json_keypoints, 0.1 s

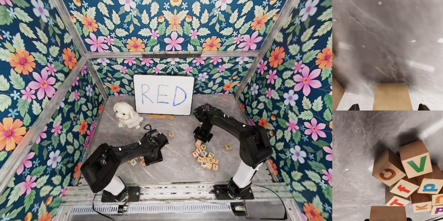R 260 -148 92, -19 13 -97, -61 -79 1, 29. L 168 135 29, -1 0 -100, 28 -96 -1, 54. Camera -100 61 875, 62 -1 -79, -2 -100 0
{"right": {"points": [282.9, -163.6, 208.4, 275.0, -128.4, 91.3, 244.8, -167.2, 92.0]}, "left": {"points": [169.9, 134.5, 149.3, 178.9, 99.5, 29.1, 158.0, 170.3, 29.6]}}

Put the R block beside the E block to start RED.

{"right": {"points": [282.9, -163.6, 208.4, 266.0, -139.9, 91.5, 253.7, -155.7, 91.8]}, "left": {"points": [172.0, 132.4, 144.5, 180.8, 97.1, 24.1, 159.8, 169.0, 24.8]}}
